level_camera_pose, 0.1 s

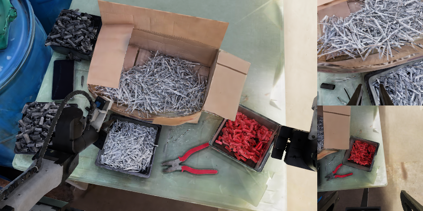R 290 580 156, 11 89 43, 97 0 -25, 93. L -151 828 298, 43 63 64, 83 -1 -55, 27. Camera 896, 0 92 39, 100 0 0
R572645289511589543597500475093 L462707325543563564583499445027

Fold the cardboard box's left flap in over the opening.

L464704328543562565584499445026
